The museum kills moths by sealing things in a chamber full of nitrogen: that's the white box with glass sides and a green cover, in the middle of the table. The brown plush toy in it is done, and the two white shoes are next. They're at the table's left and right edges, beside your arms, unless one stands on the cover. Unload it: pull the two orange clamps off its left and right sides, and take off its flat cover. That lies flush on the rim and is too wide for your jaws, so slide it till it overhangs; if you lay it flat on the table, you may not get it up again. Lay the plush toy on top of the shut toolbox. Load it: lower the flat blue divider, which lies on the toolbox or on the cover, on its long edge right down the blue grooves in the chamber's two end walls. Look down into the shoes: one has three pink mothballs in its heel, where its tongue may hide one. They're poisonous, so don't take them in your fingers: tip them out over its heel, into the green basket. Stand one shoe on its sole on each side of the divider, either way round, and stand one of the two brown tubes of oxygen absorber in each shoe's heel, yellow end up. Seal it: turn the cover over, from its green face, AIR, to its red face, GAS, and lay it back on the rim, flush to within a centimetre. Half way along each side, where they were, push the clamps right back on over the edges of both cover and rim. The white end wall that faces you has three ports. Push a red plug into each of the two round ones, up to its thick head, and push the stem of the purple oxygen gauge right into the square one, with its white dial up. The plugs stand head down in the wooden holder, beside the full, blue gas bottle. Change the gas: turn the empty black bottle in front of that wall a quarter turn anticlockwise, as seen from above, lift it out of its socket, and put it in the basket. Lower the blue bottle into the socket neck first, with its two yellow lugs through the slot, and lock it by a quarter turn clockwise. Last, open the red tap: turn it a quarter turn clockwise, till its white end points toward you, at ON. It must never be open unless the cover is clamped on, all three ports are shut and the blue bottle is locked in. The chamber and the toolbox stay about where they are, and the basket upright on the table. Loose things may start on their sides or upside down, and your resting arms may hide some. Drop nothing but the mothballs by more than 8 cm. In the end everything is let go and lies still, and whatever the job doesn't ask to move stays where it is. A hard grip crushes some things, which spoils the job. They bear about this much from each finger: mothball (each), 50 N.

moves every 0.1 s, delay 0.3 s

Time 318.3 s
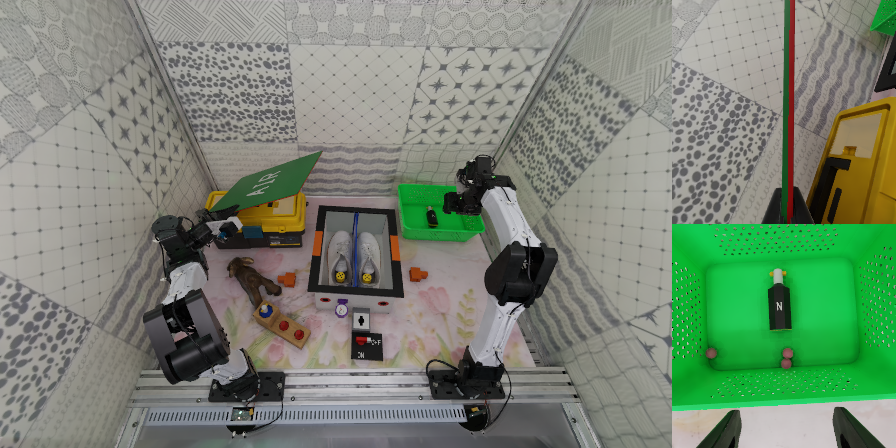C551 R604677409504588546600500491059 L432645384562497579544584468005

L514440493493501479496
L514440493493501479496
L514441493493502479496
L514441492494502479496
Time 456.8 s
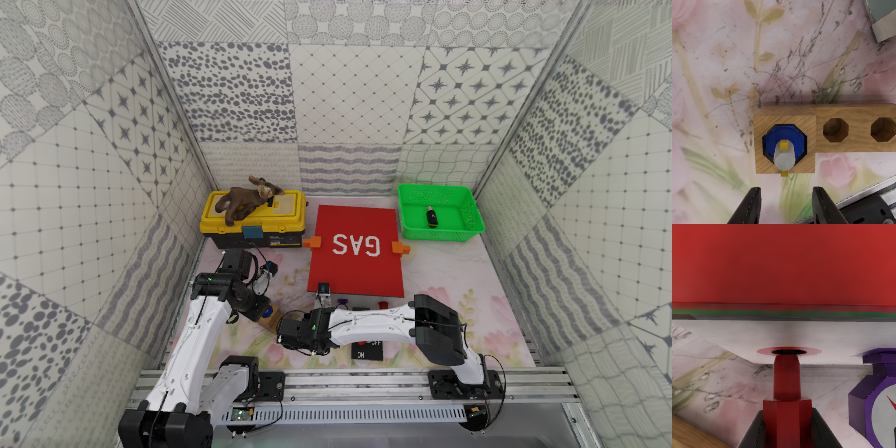C551 R494708328504578563600498496025 L448691326512597523587501450034

R500492507504501501490
R500491500504501501490
R499491493504501501490
R500491493504501501490
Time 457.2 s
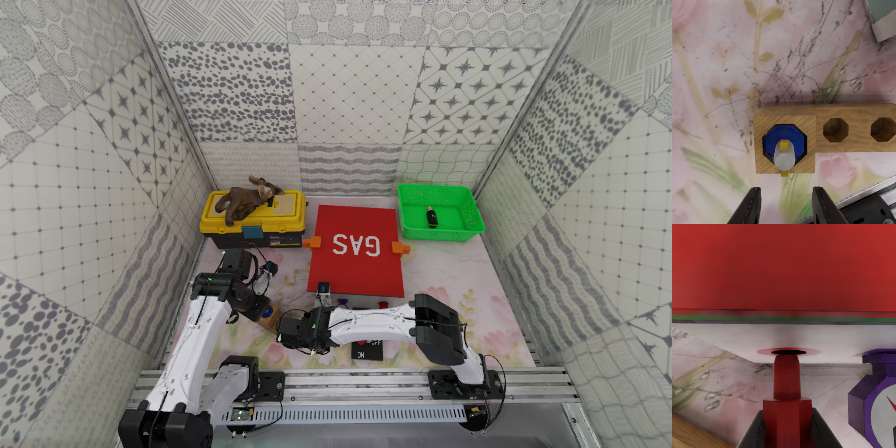C551 R494708328504578562600498496025 L448691326512597523587501450034

R499491488504501500490
R498491484503500500490
R497492481503499500490
R496495482
R495497479
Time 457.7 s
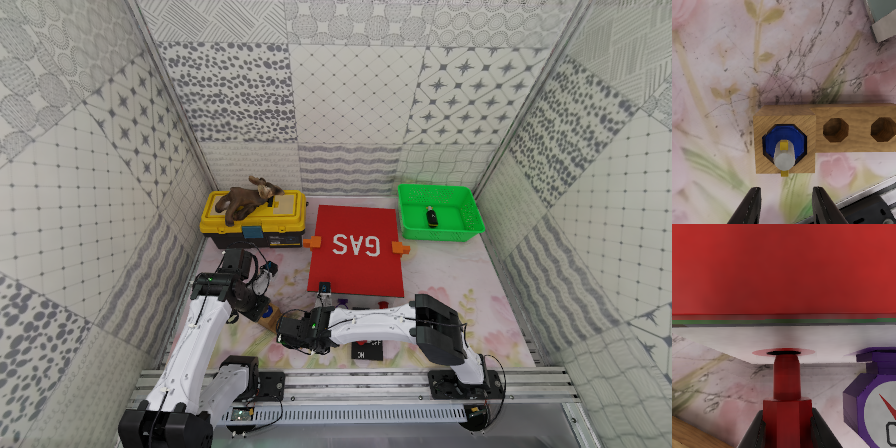C551 R495707328506578563600499493025 L448691326512597523587501450034

R494498477500497501490
R493499477499497501490
R493499482499496501490
R494500487499497501490
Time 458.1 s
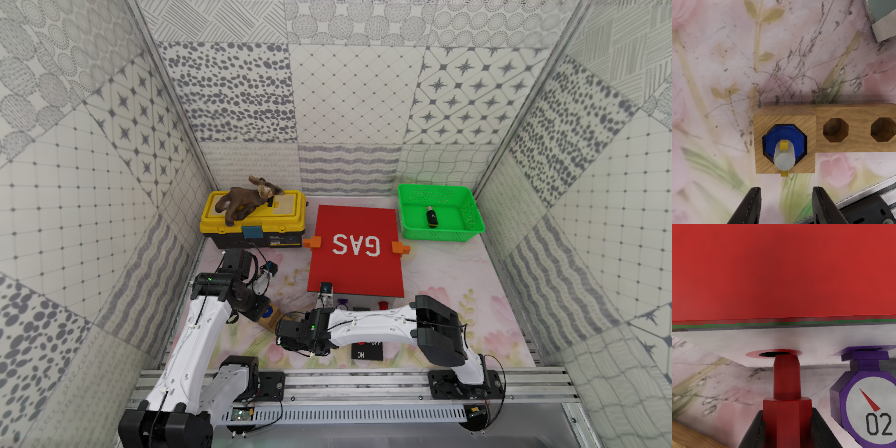C551 R496706327507576565600498491025 L448691326512597523587501450034

R494500488499497501490
R493500488498497501490
R493500487498496501490
R493500486498496501490
R493500486498496501490
R493500486498496501490
R494500488498497501490
R494500489498497501490
R495500491
R497500495
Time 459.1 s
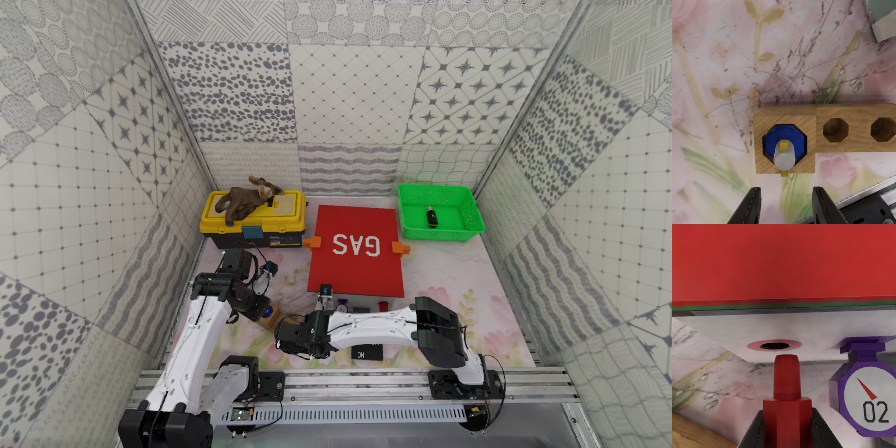C551 R495705326507576565600498492025 L448691326512597523587501450034

R498501498
hold
hold
hold
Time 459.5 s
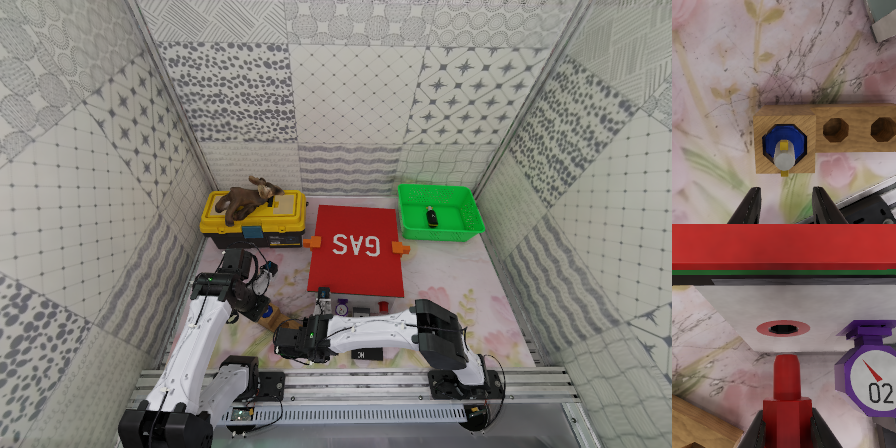C551 R494705324505576565600499494025 L448691326512597523587501450034

hold
hold
R500500504
R500500506
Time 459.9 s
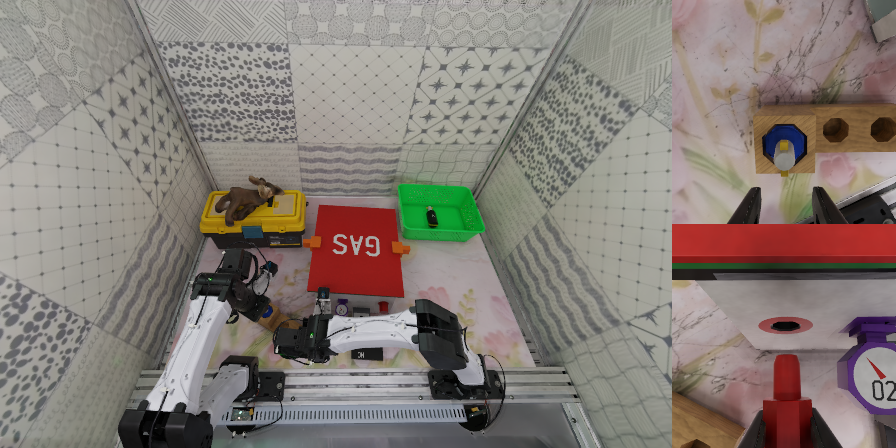C551 R494706323504577564600499494025 L448691326512597523587501450034

R499501509501500500490
R499501508
R500501508
R502501507
R502501506
R502501505
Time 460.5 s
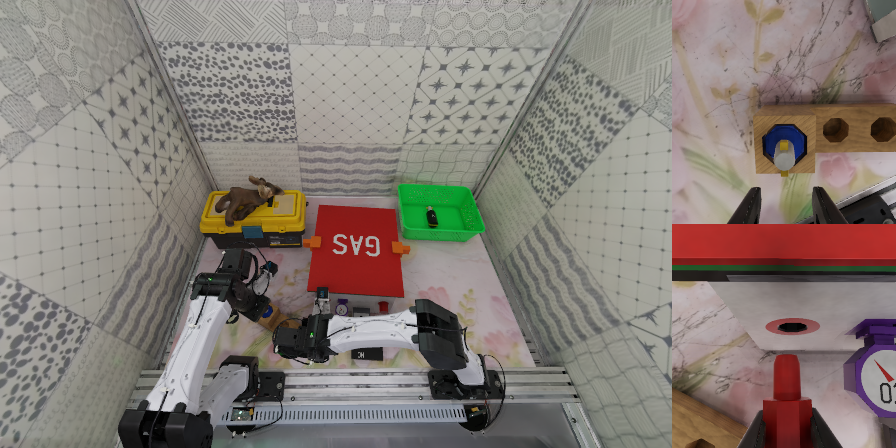C551 R493706324503577564600500496025 L448691326512597523587501450034

R502501505
R502501505
R502501503
R501501502
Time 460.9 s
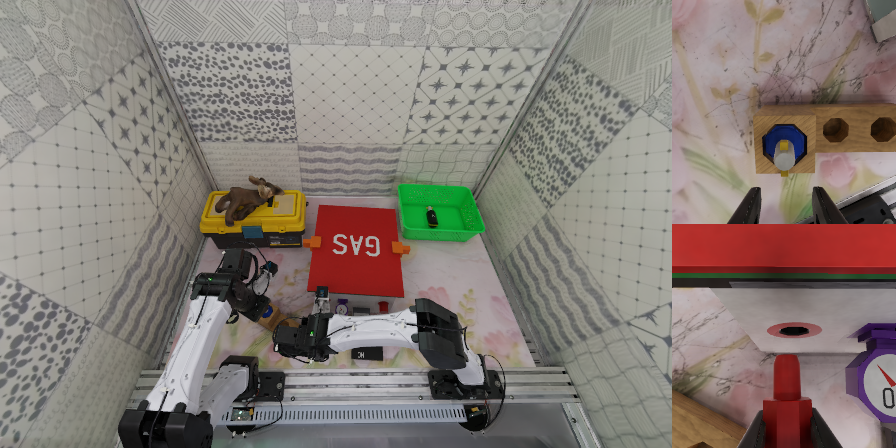C551 R493706324503577564600500496025 L448691326512597523587501450034

hold
hold
R501502501
R501502502501499500490
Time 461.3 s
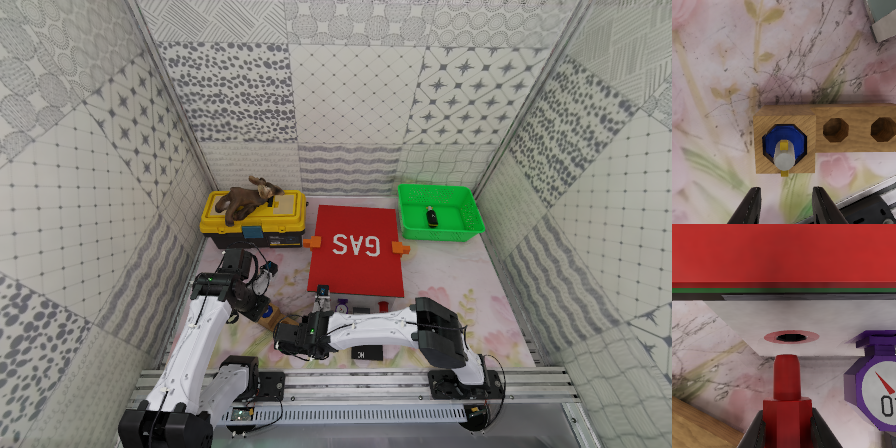C551 R493706325504577564600500495025 L448691326512597523587501450034

R501503503
R503503504
R504502504
R505501504
R504500504
R504501504
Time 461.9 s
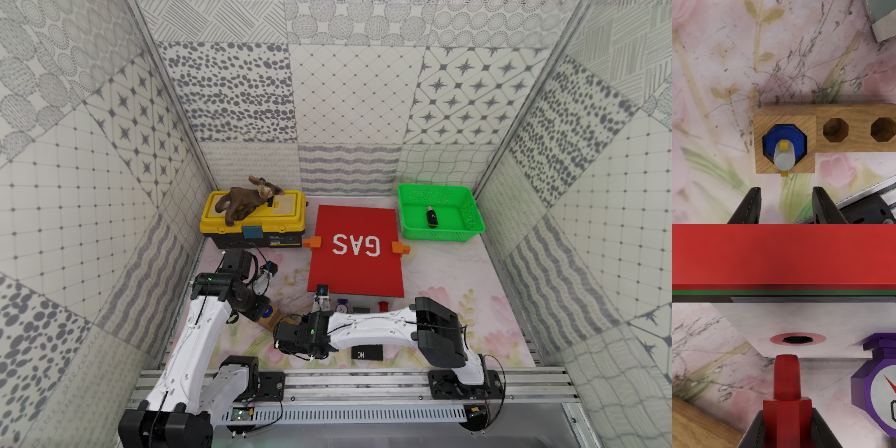C551 R492706326502577564600501496025 L448691326512597523587501450034

R504500504
R505500504
R505500503
R505500503
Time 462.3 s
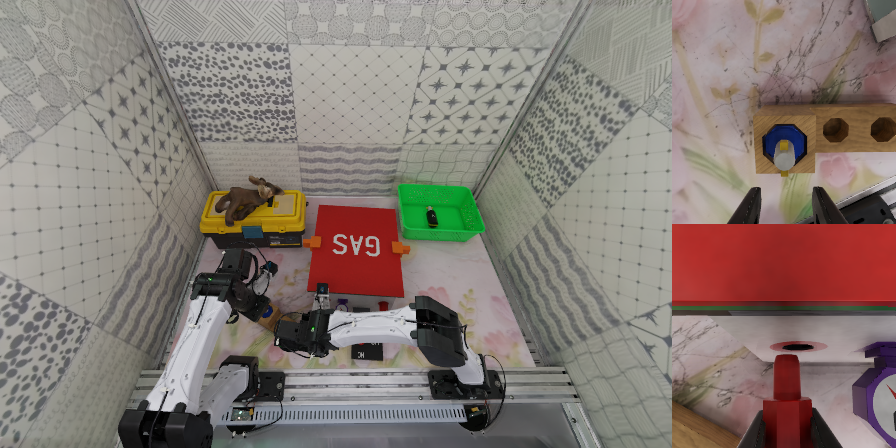C551 R492706327502577564600501496025 L448691326512597523587501450034

R505500503
R505500503
R505500503
R504500503
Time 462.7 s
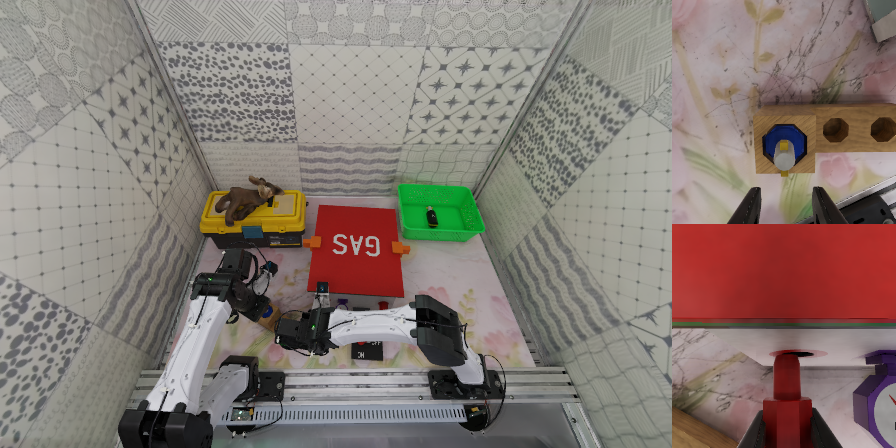C551 R492706328502576564600500496025 L448691326512597523587501450034

R504500503
R504500503
R504500503
R500500500500500500490
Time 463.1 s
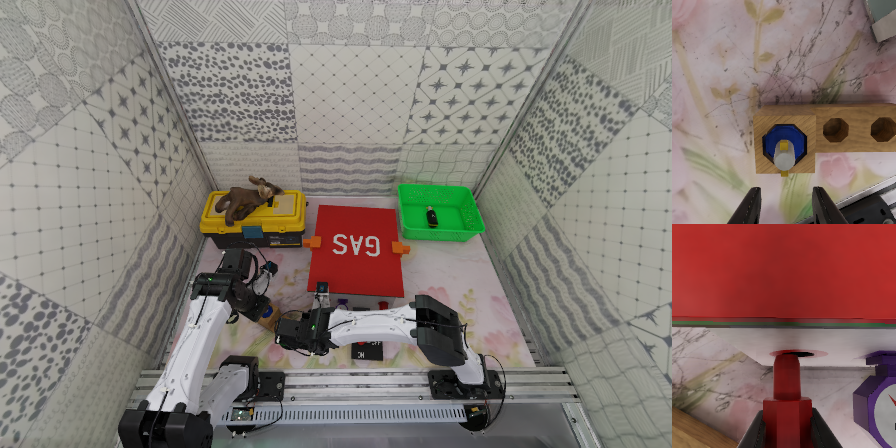C551 R493706328502576564600500496025 L448691326512597523587501450034

hold
hold
hold
R502500502
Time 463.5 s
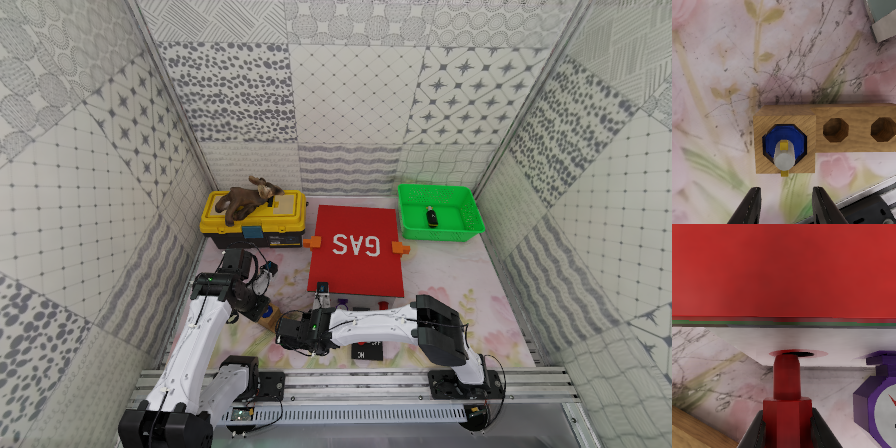C551 R493706328502576565600500497025 L448691326512597523587501450034

R504500505501501498490
R506500507
R505498509
R505498511
R505498513
R505497516
R505498517
R505498519502503500490
R506497522503504500490
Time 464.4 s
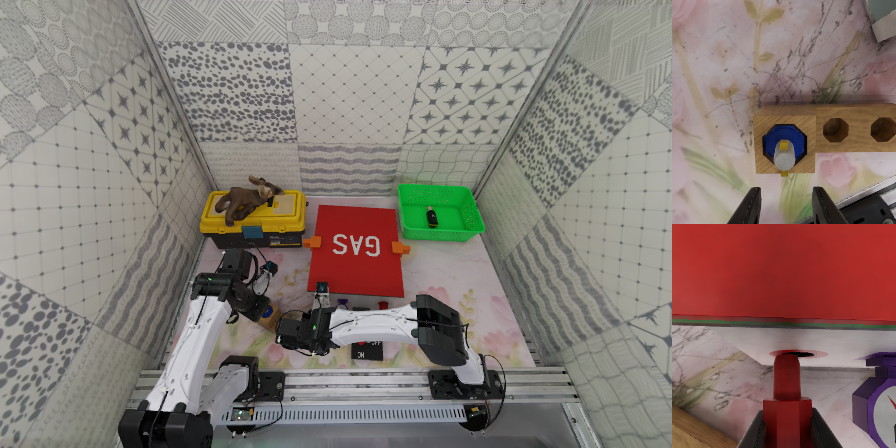C551 R493706328502577564600499498025 L448691326512597523587501450034

R500500500500500500490
hold
hold
hold
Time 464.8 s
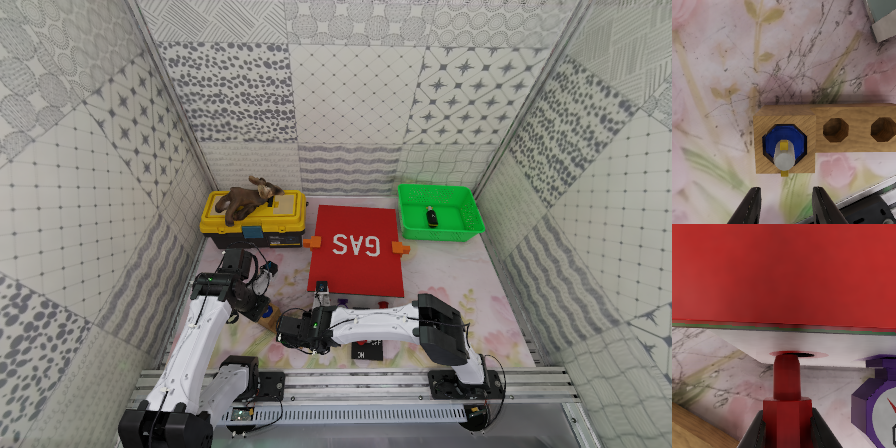C551 R493706328501578563600499499025 L448691326512597523587501450034

R502499499502503501490
R504498497503505501490
R505497496504507501490
R504497493503505500490
R502498490503502499490
R499498491
R497499491
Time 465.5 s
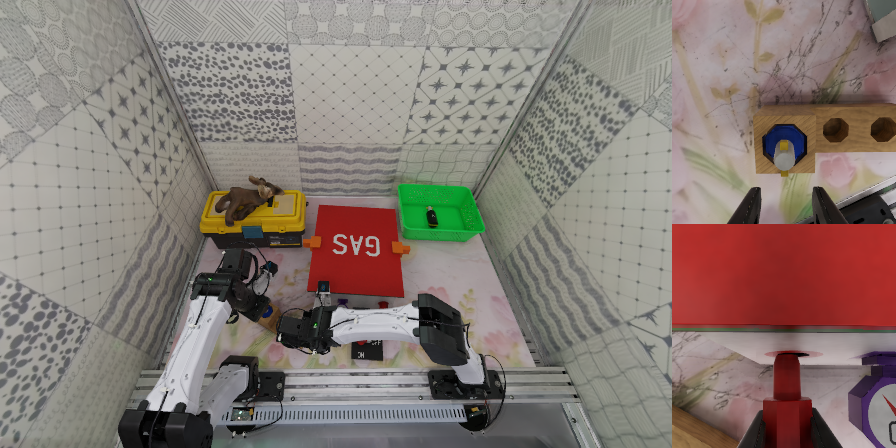C551 R494706328502578563600501495025 L448691326512597523587501450034

R496500491
R496500491
R496500491
R496500491
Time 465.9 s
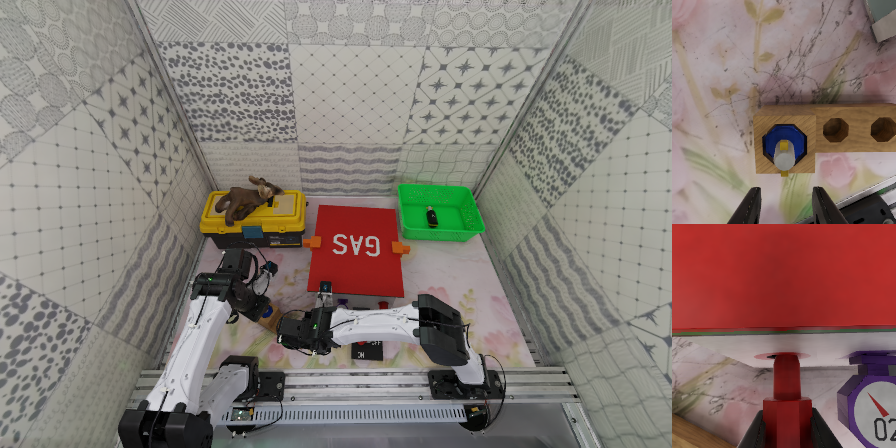C551 R495705328504576564600500493025 L448691326512597523587501450034

R496500491
R495501492
R497503495
R499505498
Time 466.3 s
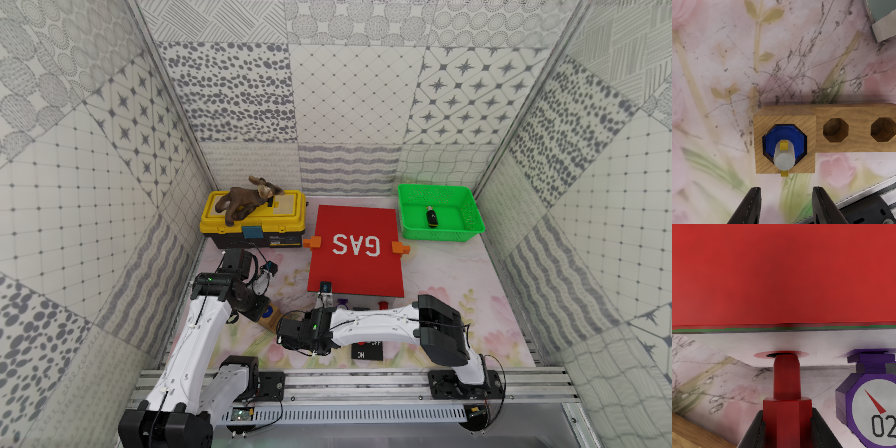C551 R495705327504576565600500493025 L448691326512597523587501450034

R500507500
R500506500
R500503500
hold
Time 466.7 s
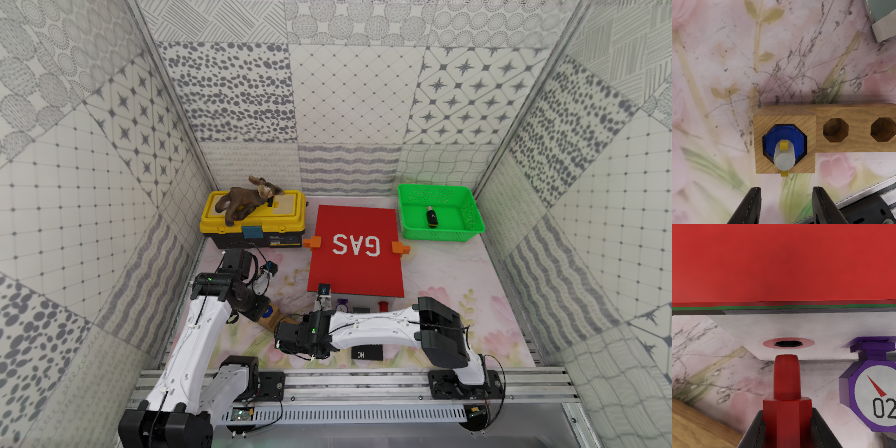C551 R494704326503576565600501494025 L448691326512597523587501450034

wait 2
R499499501499499500490
R498498502498498500490
R499498503
R499498504
R498498503
R498498504
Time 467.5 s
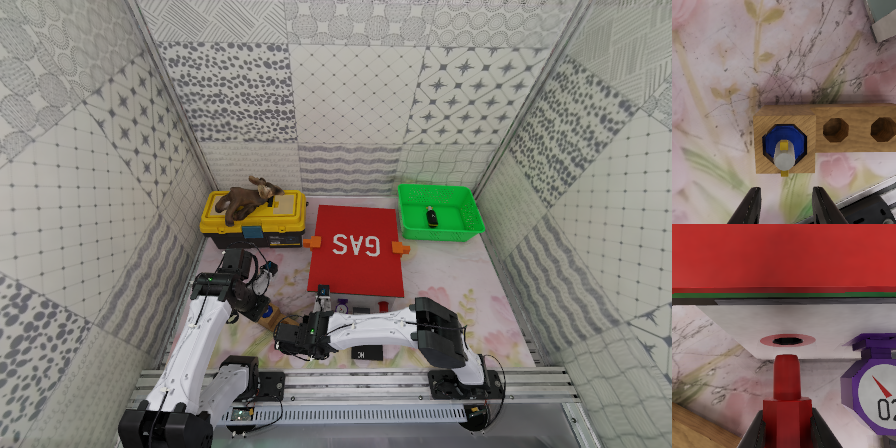C551 R494706326504576565600499495025 L448691326512597523587501450034

R499498505
R499498506
R499498506
R499498505
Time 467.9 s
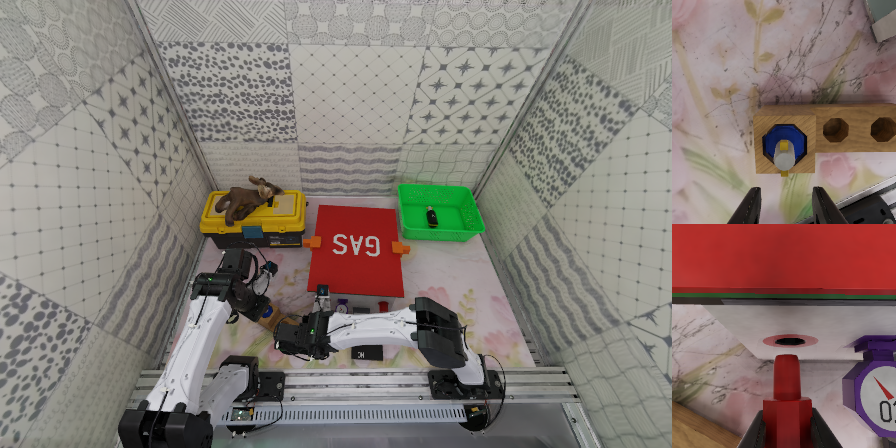C551 R493706326504576565600498496025 L448691326512597523587501450034

R499498505
R499498505
R499498505
R499498505
